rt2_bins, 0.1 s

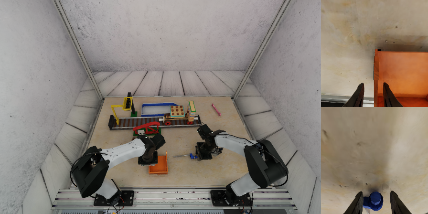R 218 -172 20, -3 23 -97, -99 -12 0, 39. L 165 129 58, 1 2 -100, 5 -100 -2, 29. Camera -125 54 880, 66 1 -75, 0 -100 -1

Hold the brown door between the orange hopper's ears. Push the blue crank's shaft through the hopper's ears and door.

0 128 128 128 128 128 128 147 128 128 128 128 128 128 172
